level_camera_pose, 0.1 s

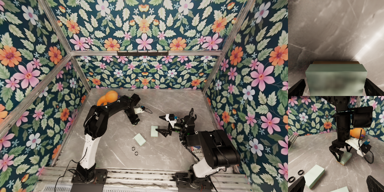R 80 698 384, -95 7 31, 31 3 95, 92. L -110 820 488, 6 100 3, 53 0 -85, 92. Camera 853, -2 74 67, 100 3 0
R520675346405507531531503595092 L473705372506600503553500415092

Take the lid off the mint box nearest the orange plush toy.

L473706371505600503553500415093
